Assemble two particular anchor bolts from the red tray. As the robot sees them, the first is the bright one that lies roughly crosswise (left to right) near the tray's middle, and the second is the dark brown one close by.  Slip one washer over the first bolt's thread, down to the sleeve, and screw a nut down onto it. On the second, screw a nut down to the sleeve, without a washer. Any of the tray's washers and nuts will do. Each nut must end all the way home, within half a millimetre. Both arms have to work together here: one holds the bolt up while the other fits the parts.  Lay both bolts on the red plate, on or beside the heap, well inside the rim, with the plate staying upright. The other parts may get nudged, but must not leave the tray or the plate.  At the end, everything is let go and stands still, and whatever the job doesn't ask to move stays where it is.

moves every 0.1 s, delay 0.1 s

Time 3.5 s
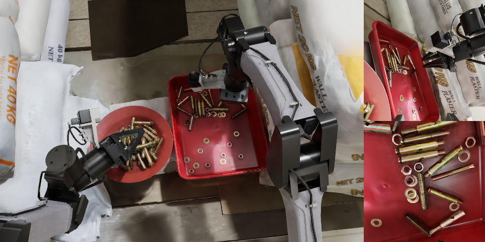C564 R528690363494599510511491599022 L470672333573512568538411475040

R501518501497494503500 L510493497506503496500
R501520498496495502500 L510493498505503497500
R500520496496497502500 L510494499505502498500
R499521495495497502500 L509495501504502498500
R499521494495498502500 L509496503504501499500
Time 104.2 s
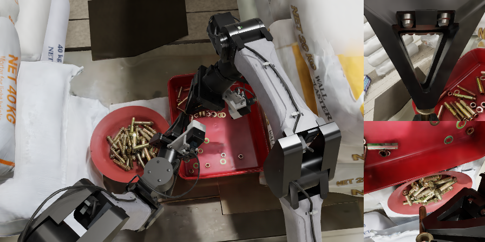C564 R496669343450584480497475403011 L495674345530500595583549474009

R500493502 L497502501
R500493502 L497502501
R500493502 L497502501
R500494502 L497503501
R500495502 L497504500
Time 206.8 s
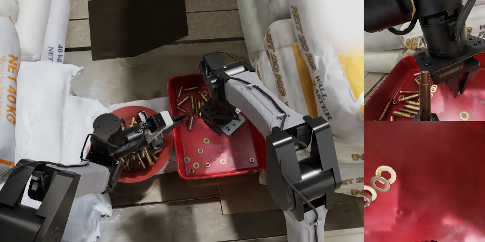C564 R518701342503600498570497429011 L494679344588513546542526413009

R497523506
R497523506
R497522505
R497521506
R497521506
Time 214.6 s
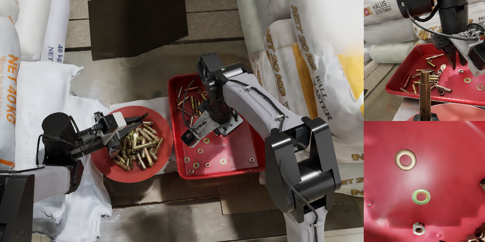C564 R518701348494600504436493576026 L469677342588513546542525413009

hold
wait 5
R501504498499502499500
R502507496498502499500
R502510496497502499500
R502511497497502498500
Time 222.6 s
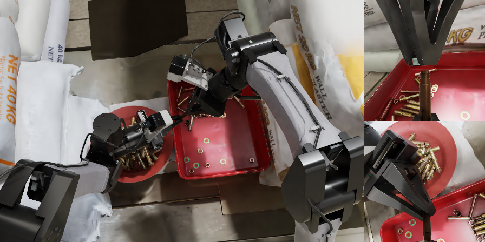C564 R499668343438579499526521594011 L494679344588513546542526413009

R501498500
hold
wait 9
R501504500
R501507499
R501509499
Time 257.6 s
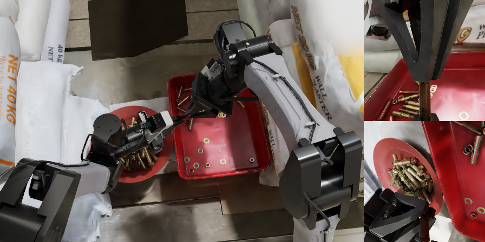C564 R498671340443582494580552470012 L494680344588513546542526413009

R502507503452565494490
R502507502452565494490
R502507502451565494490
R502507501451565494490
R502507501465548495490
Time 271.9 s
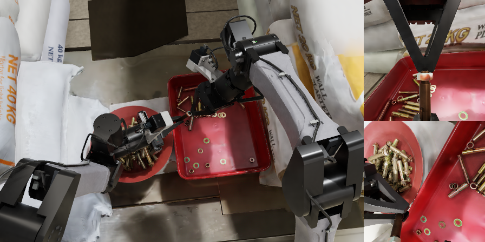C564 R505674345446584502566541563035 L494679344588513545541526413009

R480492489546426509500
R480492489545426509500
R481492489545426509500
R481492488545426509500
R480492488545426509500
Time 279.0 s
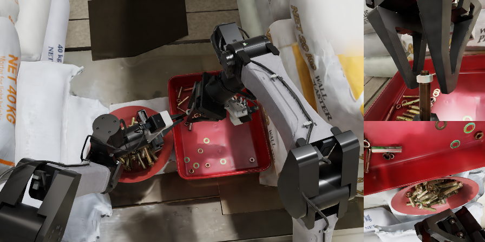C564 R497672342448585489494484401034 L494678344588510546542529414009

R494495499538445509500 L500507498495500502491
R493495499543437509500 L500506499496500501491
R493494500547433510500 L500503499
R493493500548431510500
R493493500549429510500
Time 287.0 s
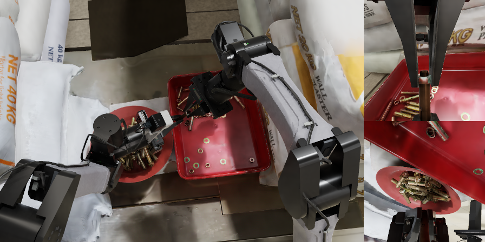C564 R496671341445583492554528420013 L494679344588512547542526413009

R500501499500499500524
R501502498499499500524
R501500498499499500519
R501500498
R502497498 L497499500497499502491
R503494498 L494499500494497504491
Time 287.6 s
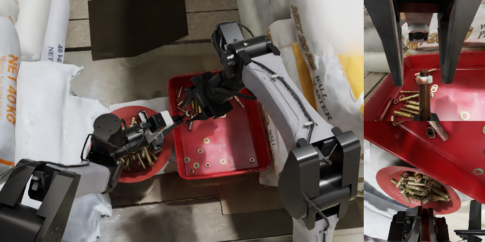C564 R496671341445583492554528420035 L494680344588513546542526413009

R505490498 L487497499491494507491
R506488497 L481491498490491509491
R508485495 L474492495487489512491
R509484493497499499500 L469500490484488514491
R516481487496499499500 L466511487480487516491
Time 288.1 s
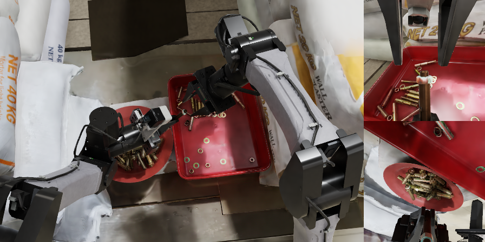C564 R497666342444583495553531421035 L490676343583525549545520413009

R523479482496499499500 L466518485478487517491
R519484482495499499500 L466520486477487518491
R512487485496498500500 L467517488478487518491
R503493488497497500500 L468510491480487518491
R500498490497498500500 L468504492482487517491
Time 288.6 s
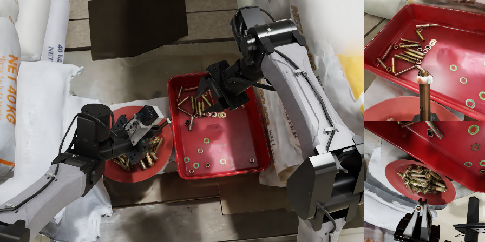C564 R504660341445583495553530421035 L480682337569553549554506416009

R499499491497498500500 L468502492483487517491
R500499492497498500500 L468504491482487517491
R500499493497499500500 L468505492482487517491
R499499495 L469505493482487517491
R499499498 L470509493482488517491
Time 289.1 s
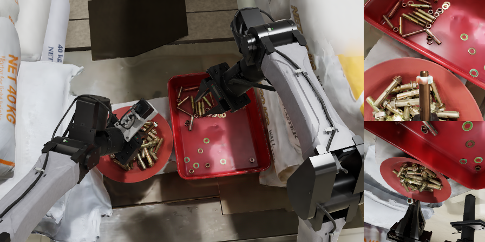C564 R504660339446584492554528421035 L470683335551574543564500423009

L472514492482488516491
L477518492485490512491
L480521491487491509491
L484519493490493507491
L487516497492493506491
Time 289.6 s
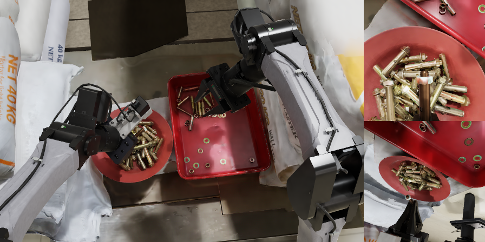C564 R504660338445583491554527420035 L464686332537586534570499429009

L490513499494494505491
L492511501495494503491
L493510502497495502491
L494511502497496502491
L494512502497496502491
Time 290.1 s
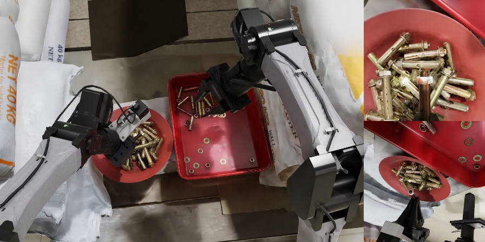C564 R504660338445583491554527420035 L462689331533589531572498430009

L495511502498496502491
L495508502498496501491
L495507502498496501491
L495507502498496501491
L495507502499496501491
L496507502498496501491
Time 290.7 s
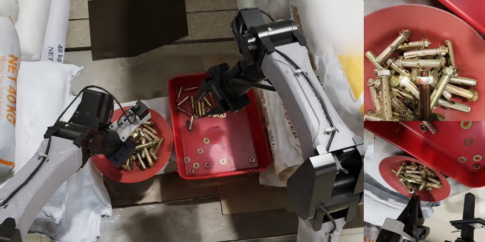C564 R504660338445583491554527420035 L461691331532590530572498430009

L496506502499496501491
L497504502
L498501502
hold
hold
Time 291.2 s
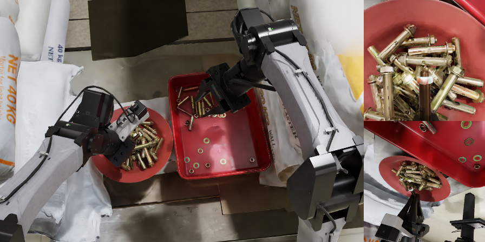C564 R504660338445583491554527420035 L460692331530591530574498433009

hold
hold
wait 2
L500504498
L500507499
L501507499
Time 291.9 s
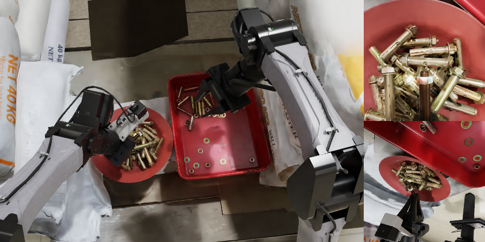C564 R504660338445583491554527420035 L460693331530590531575498433009

L501507500
L501508501
L501507501
L501508501
L501508501
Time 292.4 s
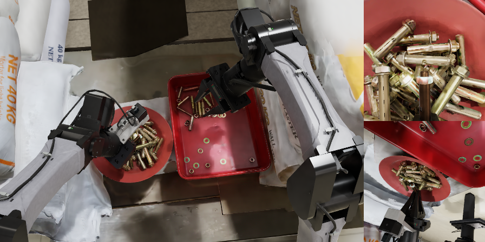C564 R504660338445583491554527420035 L460695331530590530575498433009

L501507500
L501508500
L501508501
L501507501
L501508501
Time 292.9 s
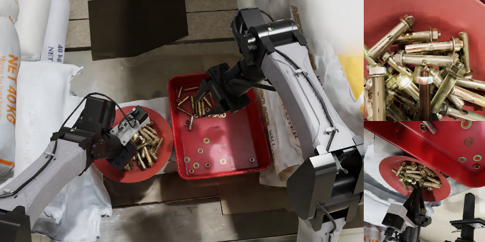C564 R504660338445583491554527420035 L460698331530590530575498433009

L500500500
hold
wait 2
L500500500500500500514
L500500500500500500510
L500500499500500500508
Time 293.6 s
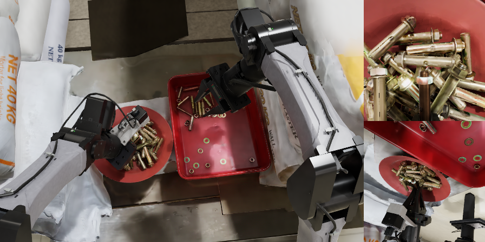C564 R504660338445583491554527420035 L460698332530590531575498433010

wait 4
L500499500
L500496500
L500493500
L500487500
L500482500
L500473500
L501464502
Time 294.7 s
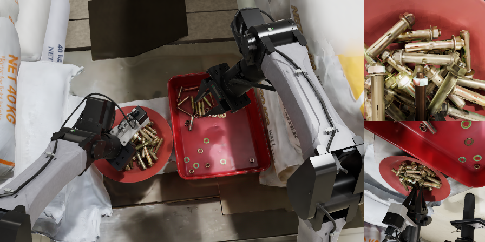C564 R504659338445583492554527420035 L460698331530591530575498433019

L501455502
L501448501
L500447499
L499449498
L499458495
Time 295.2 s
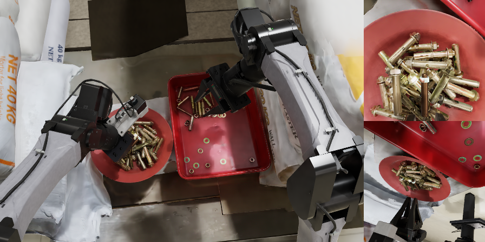C564 R504659338445583492554527420035 L460686333530590531575498434019

L498465494
L498474493
L498478495
L499480496
L499480498
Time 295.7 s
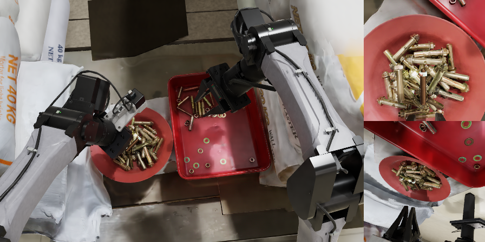C564 R504659338445583492554527420035 L460681332529591529575497434019

L500479500503500499500
L500479500503500499500
L500481501503500499500
L500488500
L500497499
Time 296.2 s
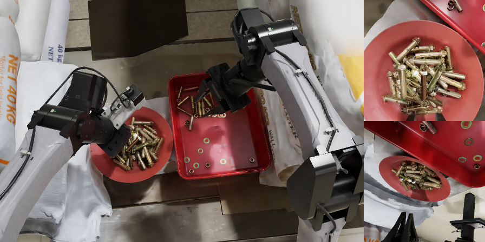C564 R504659338445583492554527420035 L460676332530590531575498434019

L500502499
L500503500
L500502500
L501502501
L501502501
L501502501
L500502501
L501502501
L501502501
hold
L501502501
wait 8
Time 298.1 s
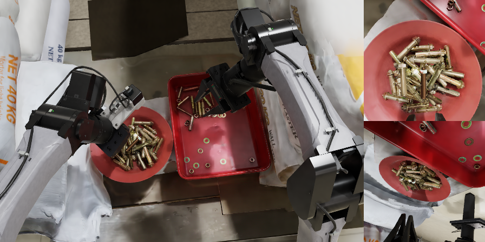C564 R504659338445583492554527420035 L460676332530590531575498434019

hold
hold
hold
hold
hold
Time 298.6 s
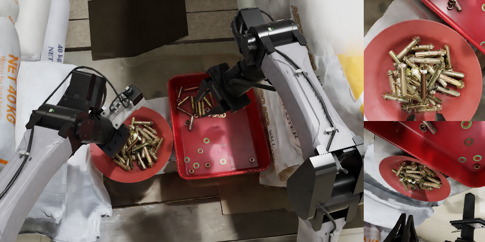C564 R504659338445583492554527420035 L460676332530590531575498434019

hold
hold
hold
hold
hold
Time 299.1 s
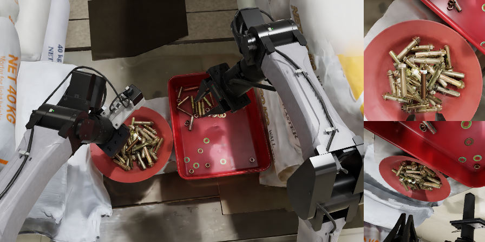C564 R504659338445583492554527420035 L460676332530590531575498434019

done
